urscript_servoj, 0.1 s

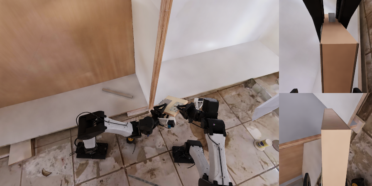R joints -3 39 51 -57 -38 59, 194 -215 265, 59 59 -55, -39 -39 -84, 15. L joints -78 101 52 47 -35 56, 197 -147 240, 73 -68 -2, -38 -38 -84, 60. Camera -184 4 992, 54 1 -84, 4 -100 1
servoj([-0.0487, 0.6809, 0.8972, -0.9910, -0.6640, 1.0289]) # right
rq_move(215) # right
servoj([-1.3599, 1.7563, 0.9022, 0.8250, -0.6153, 0.9757]) # left
rq_move(92) # left

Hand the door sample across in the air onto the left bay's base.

servoj([-0.0487, 0.6809, 0.8972, -0.9891, -0.6647, 1.0304]) # right
rq_move(255) # right
servoj([-1.3590, 1.7664, 0.9092, 0.8014, -0.6142, 0.9776]) # left
rq_move(206) # left
